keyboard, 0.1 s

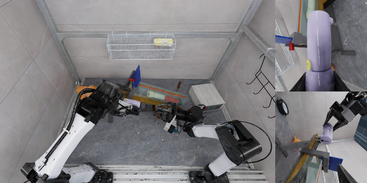R 101 637 397, -98 -16 14, 17 -98 5, 54. L -88 573 409, 23 71 66, -26 70 -67, 44. Camera 896, 0 77 63, 100 0 0

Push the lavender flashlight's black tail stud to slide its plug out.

R> d2 f1 w5 L> a5 r4 w4 j1 x44
